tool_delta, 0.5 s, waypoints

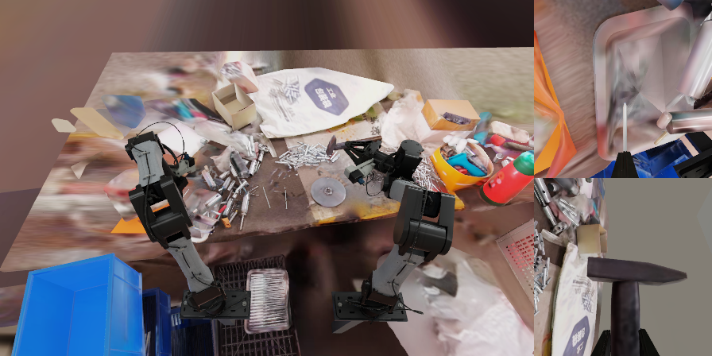R 243 728 598, -80 4 60, -2 -100 5, 21. L -310 826 473, 15 98 -9, 88 -18 -44, 1. Camera 946, -2 83 55, 100 3 0

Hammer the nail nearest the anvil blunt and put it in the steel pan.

R500500500500500499479 L499501546500501500499
